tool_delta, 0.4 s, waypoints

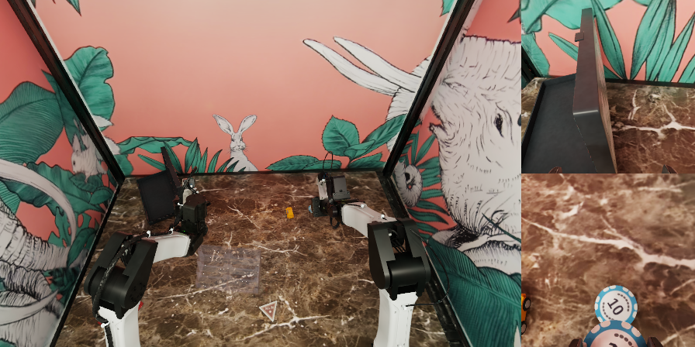R 199 827 619, -17 75 63, 98 9 16, 39. L -272 760 607, -41 26 88, 91 20 36, 55. Camera 893, -1 73 69, 100 2 0

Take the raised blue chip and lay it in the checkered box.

R497477493511494480494 L503514470480497488501
